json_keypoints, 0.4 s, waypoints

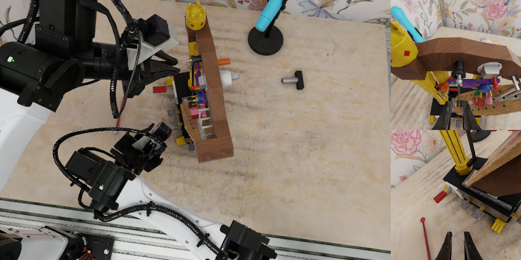R 311 128 125, 83 -21 -51, -45 -80 -40, 15. L 388 77 317, 30 -80 -51, -94 -33 -4, 14. Camera 159 1 764, 25 4 -97, 13 -99 -1
{"right": {"points": [211.4, 153.4, 185.9, 319.1, 142.2, 131.4, 303.7, 114.5, 117.6]}, "left": {"points": [352.2, 173.2, 378.4, 372.1, 71.0, 316.3, 404.5, 82.3, 317.5]}}

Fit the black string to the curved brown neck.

{"right": {"points": [211.5, 153.3, 186.2, 319.1, 142.3, 131.5, 303.7, 114.6, 117.8]}, "left": {"points": [348.3, 177.6, 382.3, 366.4, 75.0, 320.4, 398.3, 85.7, 321.2]}}
